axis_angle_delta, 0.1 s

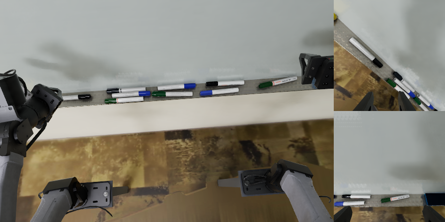R 274 -361 314, 83 -3 -55, -2 -100 2, 92. L 272 324 194, 63 -4 -78, 55 -68 48, 34. Camera 16 21 811, 29 -1 -96, -7 -100 -1

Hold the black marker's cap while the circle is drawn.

left position: 0.8 -0.4 -3.6; rotation: -0.54 0.17 0.82 23.1; gripper: 3.3
